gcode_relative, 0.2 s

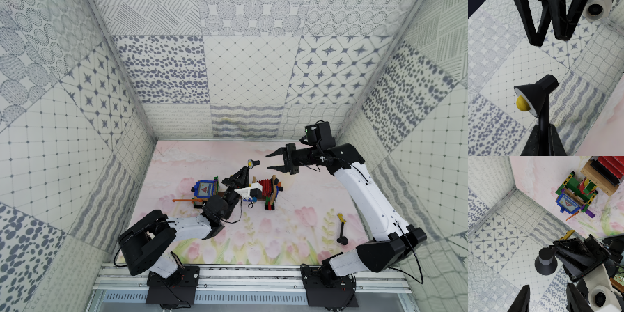R 318 -65 355, 24 81 -53, -79 -15 -59, 35. L 318 25 296, 84 -46 28, -4 -58 -81, 9. Camera -95 65 906, 62 1 -78, 1 -100 0

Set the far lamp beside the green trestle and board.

T1 G91 G1 X0.2 Y0.5 Z0.4 A0.0 B0.0 C0.0 S35.6
T2 G91 G1 X0.3 Y0.4 Z0.0 A0.0 B0.0 C0.0 S0.0
